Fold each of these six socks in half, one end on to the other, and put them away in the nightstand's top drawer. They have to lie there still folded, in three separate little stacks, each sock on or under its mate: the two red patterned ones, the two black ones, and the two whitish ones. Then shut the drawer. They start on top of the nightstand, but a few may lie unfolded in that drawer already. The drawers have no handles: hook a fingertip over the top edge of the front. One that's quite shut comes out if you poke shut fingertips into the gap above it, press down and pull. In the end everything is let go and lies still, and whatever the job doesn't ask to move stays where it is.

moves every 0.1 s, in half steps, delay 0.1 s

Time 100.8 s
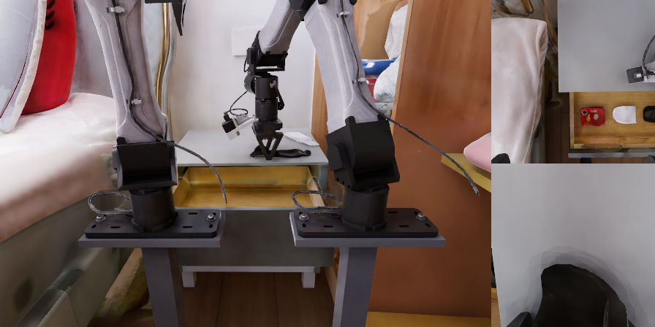C521 R514568440500600500491500600056 L456492421503588547600500494091

R498504494498500501495
R498504494498500501495
R500504494498500501506
R498504494
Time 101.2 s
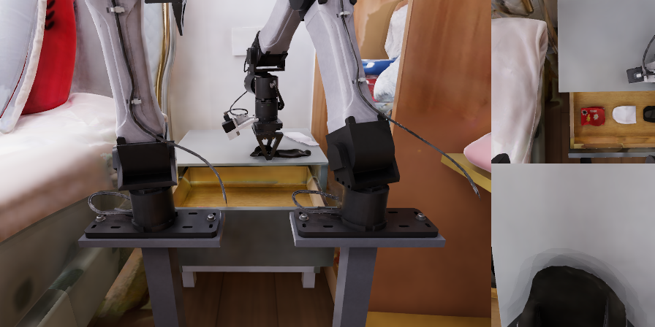C521 R514568440500600500491500600055 L456492421503588547600500494091

R498504494
R498504494
R498504494
R498504494
R498504494
R498504494
R498482494
R498460494
R498420494
R498378494
R491344486501502502500
R487326471503506501500
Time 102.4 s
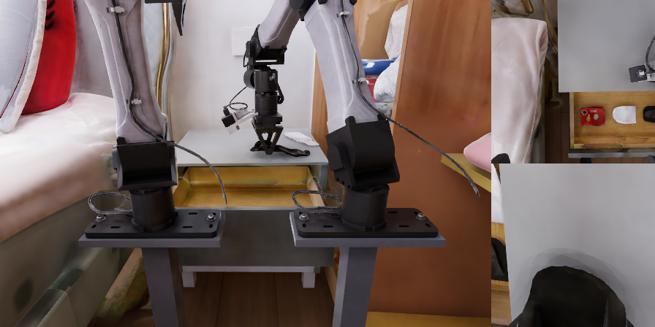C521 R514562440501600498490502600055 L456492421503588547600500494091

R492362461
R482400436498508501500
R474434416496508499500
R466444404496510499500
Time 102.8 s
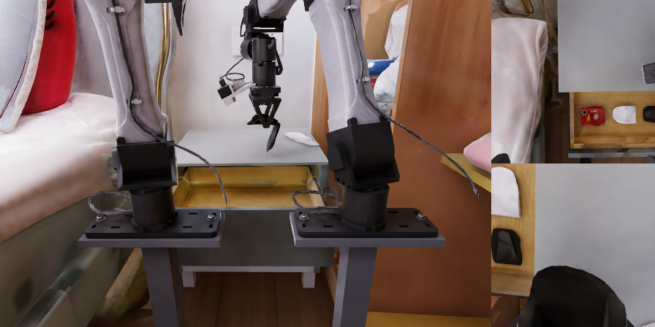C521 R512546438500600501491499600055 L456492421503588547600500494091

R462458399498512501500
R464472404500514500500
R467484408501516502500
R469508428503516503500
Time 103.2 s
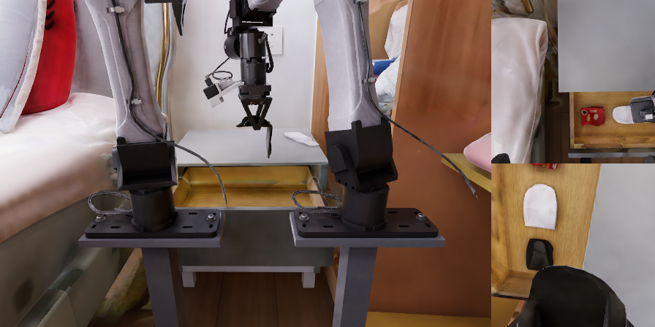C521 R506545422502600497492503600055 L456492421503588547600500494091

R472526444508516504500
R472538458511518507500
R473546475513516508500
R476550491514516510500
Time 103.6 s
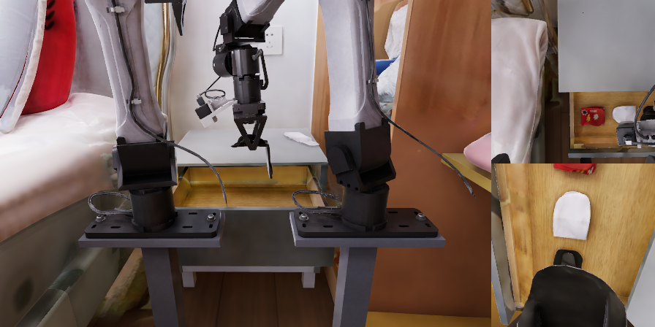C521 R504554410505600493495507600055 L456492421503588547600500494091

R478548503516514512500
R478530511516512510500
R477526513514510510500
R477524513511508509500
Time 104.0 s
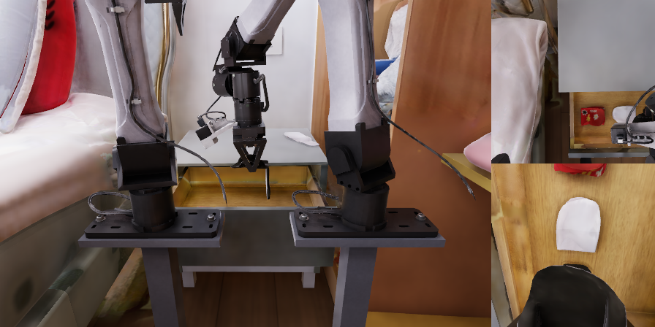C521 R503563407503600495499505600055 L456492421503588547600500494091

R483528507508508506500
R484528503506508505500
R484522503506506505500
R487516504506506505500
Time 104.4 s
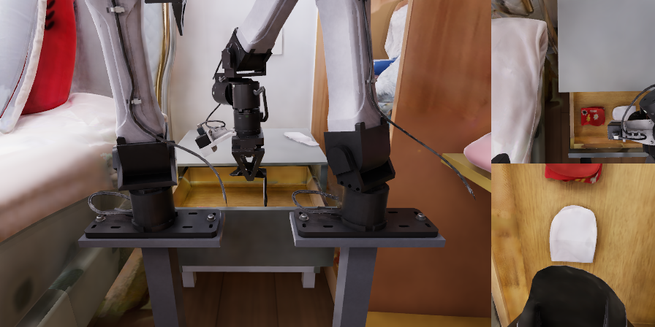C521 R502569407502600498501502600055 L456492421503588547600500494092

R487512504503506503500
R489512504503506503500
R488512502503506503500
R489512499503506503500
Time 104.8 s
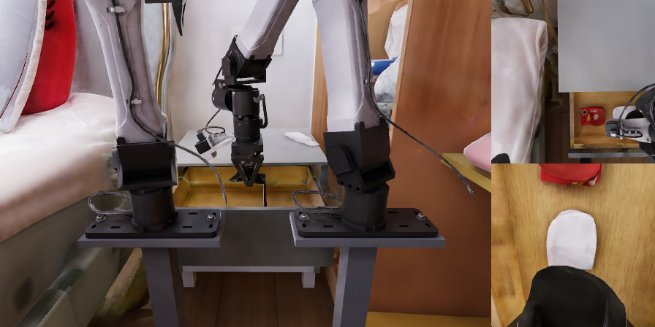C521 R502572407501600498502502600055 L456492421503588547600500494092

R490506501
R489500504
R489496504
R490494503
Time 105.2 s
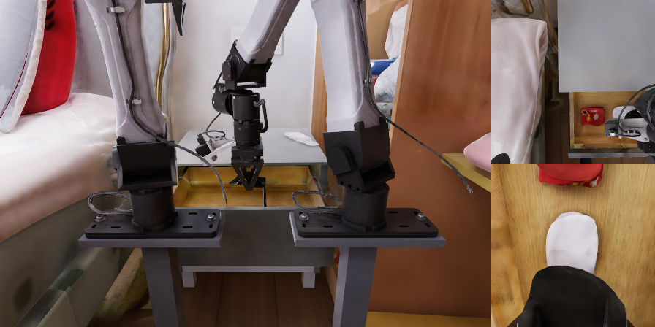C521 R502574407501600499502501600055 L456492421503588547600500494092

R492494500
R492494500
R492494500
R492494502
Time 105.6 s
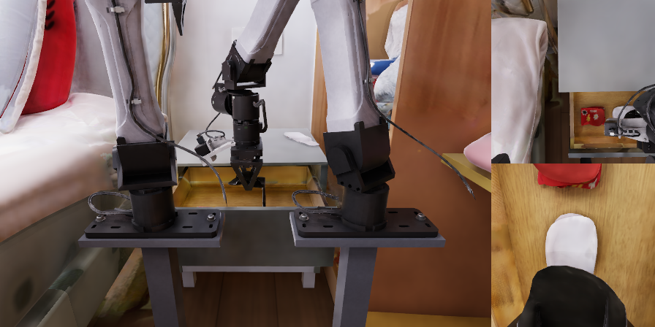C521 R501574407501600499503501600055 L456492421503588547600500494092

R495494504
R495494504
R495494504
R495494504
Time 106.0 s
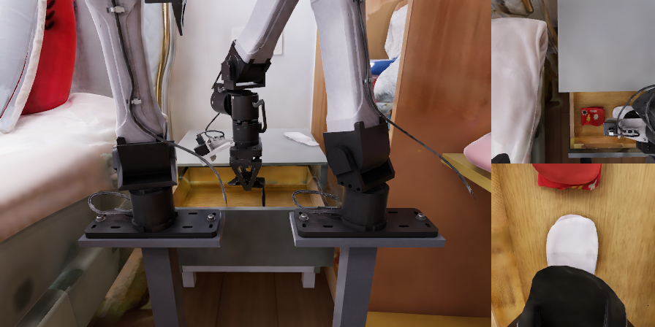C521 R501574407501600499504501600055 L456492421503588547600500494092

R497494503
R497494503
R497496503
R497496503
R497496503
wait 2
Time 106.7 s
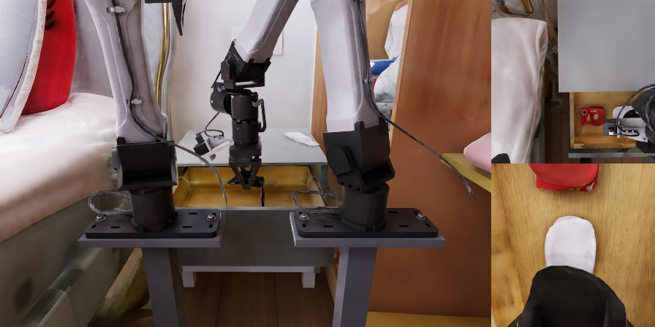C521 R501573408500600500504500600055 L456492421503588547600500494092

hold
hold
R528510496
R556522493
R558526490
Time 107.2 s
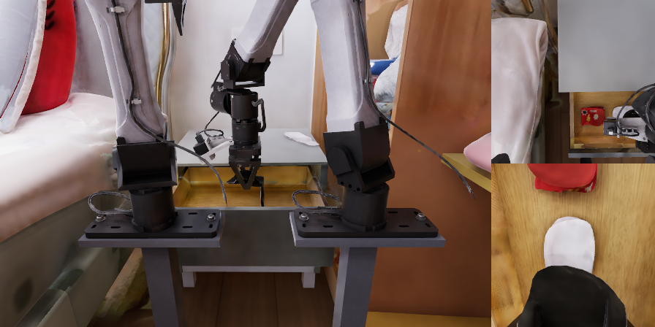C521 R502574407500600500504500600055 L456492421503588547600500494092

R572532494
R568534502503494503500
R559530502503494503500
R559534502503494503500
